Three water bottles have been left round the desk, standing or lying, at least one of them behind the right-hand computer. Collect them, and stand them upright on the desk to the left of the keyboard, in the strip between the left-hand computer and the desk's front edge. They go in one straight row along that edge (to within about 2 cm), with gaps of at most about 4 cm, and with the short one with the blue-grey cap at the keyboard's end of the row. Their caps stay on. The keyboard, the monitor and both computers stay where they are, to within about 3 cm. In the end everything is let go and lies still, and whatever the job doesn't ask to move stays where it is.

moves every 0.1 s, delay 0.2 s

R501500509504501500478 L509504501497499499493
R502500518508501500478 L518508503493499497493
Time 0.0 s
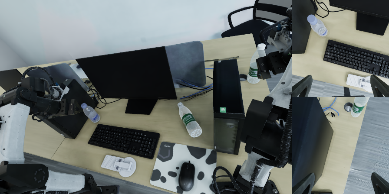C542 R578605354501589546600500497094 L373604368505588548599501488094

R507503530513503500488 L536513506489499494500
R509503538517503500500 L546517507487498492500
R512501549523504499500 L564517505485498489500
R516497557527505497500 L575516502484497486500
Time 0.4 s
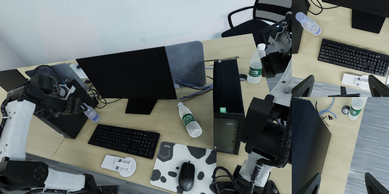C542 R581608359503587549600499495073 L381607369509590542599497486088

R520498565531505496500 L580516503484495486500
R523497569533506496500 L580517503484492487500
R523493567535506496500 L581517502484491488500
R522488565536505495500 L583516502485491488500
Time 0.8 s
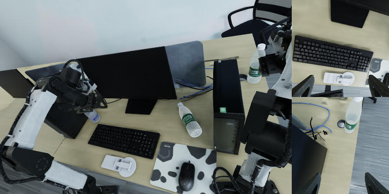C542 R587615373507577563599499489073 L406614371518595527598486484088

R519487557534504496500 L583517498486490488500
R516487548532503496500 L583518495486490489500
R516485539529504495500 L583518492486489489500
R516484532526506494500 L584517492487490489500
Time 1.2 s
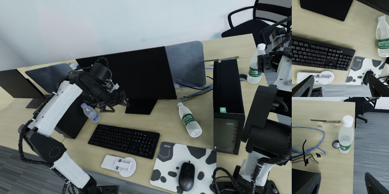C542 R594619388515558580598499482073 L432622369524596512597477492088

R514485534523505495500 L584519492487489489500
R512489535520504496500 L584520492487489489500
R512486539517503496500 L585522493488489489500
R511483539514502496500 L584524494488490489500
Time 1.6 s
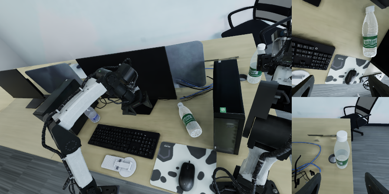C542 R598620397521541589597499477073 L457630365529596502596471502088

R510482535511502496500 L579526496489491490500
R509476532510501495500 L573528497490492490500
R507474522509501495500 L556534498492493494500
R505477514508501496500 L542539498494494497500
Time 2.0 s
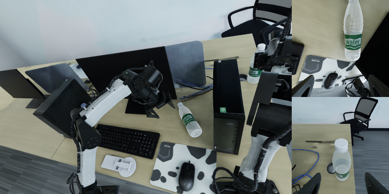C542 R601623407522535591597500476073 L482639363536593495593465512088

R502482507505500497500 L530534498496496498500
R500486503504499498500 L524529499498497497500
R500487503504499498500 L516518499499499497500
R500487503504499498500 L510514498
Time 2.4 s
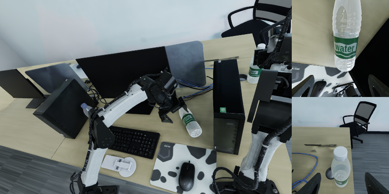C542 R602621409523532592597499476073 L494650362538592493591464519088

R500487503503500498500 L503507498
R500487503504500498500 L499505498
R500487503504500498500 L498505497
R500487503504499498500 L499504497
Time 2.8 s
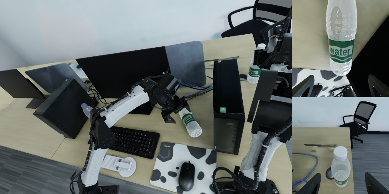C542 R602621409523532592597499476073 L497652362540591494590462520088

R500487503504500498500 L500503496
R500487503503500498500 L500503496
R500487503504500498500 L499503496
R500487503504499498500 L499503496
R500487503503499498500 L499503496
R500487503504500498500 L500502497
R500487503504500498500 L500501497
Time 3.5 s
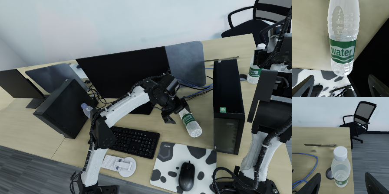C542 R602621409523532592597499476073 L496653362539592494591462520088

R500487503504500498500 L500501497
R500487503503499498500 L501501496
R500487503503500498500 L501501496
R500487503503500498500 L501501497
R500487503504500498500 L500501497
R500487503503500498500 L500501497
R500487503503500498500 L500501497
R500487503503500498500 L500501497
R502484517506500497500 L510516497499502500500
R504482530508501497500 L520530497
R505486539508501497500 L524544497500501501500
R505496539505501498500 L526553494
R506504531502502500500 L524546495
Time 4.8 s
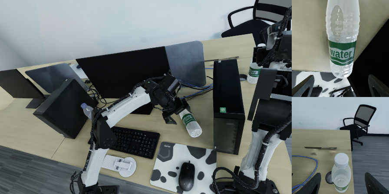C542 R602618414523529593597498477073 L498656362540592493591462519088

R507505526 L519538498
R507503520 L514531501
R505501517 L510527502
R504499511 L506522501
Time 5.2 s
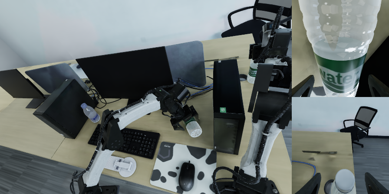C542 R604621423523528593597497477073 L505668359540591492591462518088

R502497508 L503518499
R501501503500500500500 L501510499
R500505500499499501500 L499504500499500501500
R500505500 L499505499
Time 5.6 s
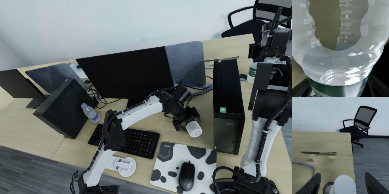C542 R605622425524528593597497476073 L506671360541591492590461519088

R500505500 L499505499
R501505500 L498505500
R501505500 L498505500
R500505500 L498505500
R500505500 L499505499
R500505500 L499505499
R501505500 L499505500
R501505500 L498505500
R500505500 L498505500
R500505500 L499505500
R500505500 L499505500
R500505500 L499505499
R501507499500498500500 L499505500500500502460
R502508498501497499500 L498505500499500502460
R501508499 L498505500500500502460
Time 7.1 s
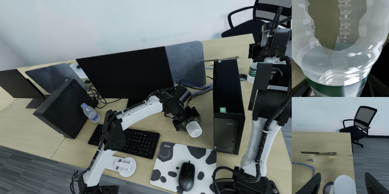C542 R605622425524528593597498476073 L506671360541591492590461519079

R501508499 L498505500500500502460
R502511498499500500500 L502485495502500498460
R503514498497501501500 L505465491504500494460
R503514497 L500455482504500494490
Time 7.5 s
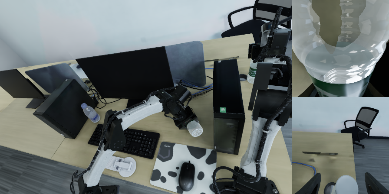C542 R604621426522527594598498478073 L506671360541591492590461519057

R503513498 L496446474503501494490
R503513498 L490442475503500493490
R503513498 L485446479502499493490
R503513498 L482458485501498494490
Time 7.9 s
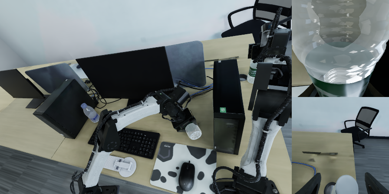C542 R604622426522527594598498478073 L503666354540591491591462519057

R503513498 L484468489500499495490
R503513498 L492477494500499495490
R503511498 L500480498501500495490
R502507498 L504480500502500494490
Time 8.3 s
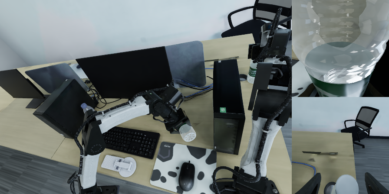C542 R604622426522527594598498478073 L496658348541591491590462520057

R502503498 L505479500502500494490
R502500498 L505479500502500494490
R502500498 L505478500502500494490
R502500498 L498491500501500499490
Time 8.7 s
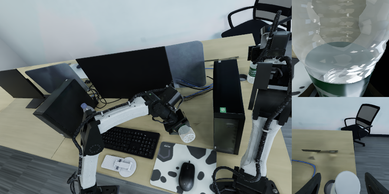C542 R604625425521529593598499478073 L496659347540591490590462520057

R502499498 L491504498499500504490
R502499498 L492503498499500504490
R502499499 L493502498500500504490
R502498499 L494501498500500503490
R502499499 L494501499500500503490
R502499499 L494501499500500503490
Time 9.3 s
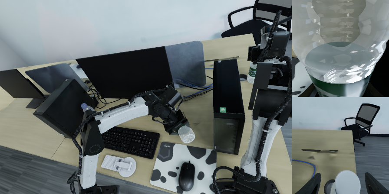C542 R604625425521529593598499478073 L495659347540591490591463521057

R502498499 L494501499500500503490
R502498499 L494501499500500503490
R502498499 L494501499500500503490
R502498499 L494501499500500503490
R502499499 L495500499
R502498499 L497499499
R502499499 L498499500
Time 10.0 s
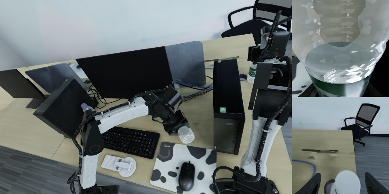C542 R604625425521529593598499478073 L495659347539592489591464521057

R501499499
R501498499 L499498502
L500498501
L500498501
R501498499 L500498501
L500498502
L500498502
L500498501
L500498501
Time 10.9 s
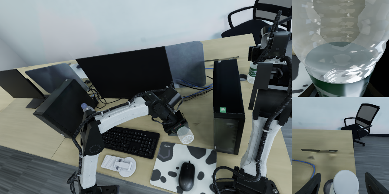C542 R604625425522529593597499478073 L494660346537592489591465521057

L500498501
R500498500501500499460 L494490507504500498490
R500498500501500499460 L488482512507501495490
R500498500501500500460 L473481513508501495490
R500498500501500500467 L465474516510500494490
